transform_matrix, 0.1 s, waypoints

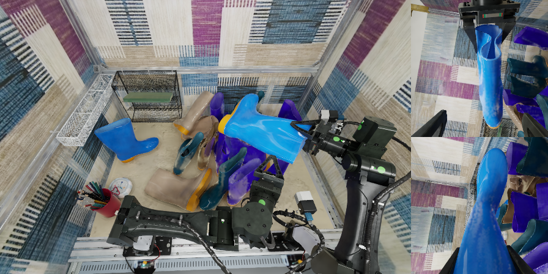R 250 -235 459, 68 72 -15, 7 -27 -96, 49. L 115 -123 453, 90 -43 5, -2 -14 -99, 81. Camera -116 62 876, 63 -2 -77, -3 -100 0
right matrix: 0.729 0.073 0.681 0.250 -0.642 -0.274 0.716 -0.235 0.239 -0.959 -0.153 0.459; gripper: 0.049
left matrix: -0.436 -0.016 0.900 0.115 -0.890 -0.139 -0.434 -0.123 0.132 -0.990 0.046 0.453; gripper: 0.081

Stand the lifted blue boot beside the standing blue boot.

right matrix: 0.727 0.121 0.675 0.247 -0.627 -0.281 0.726 -0.232 0.278 -0.952 -0.128 0.468; gripper: 0.008
left matrix: -0.436 -0.017 0.900 0.115 -0.890 -0.140 -0.434 -0.123 0.134 -0.990 0.046 0.454; gripper: 0.080
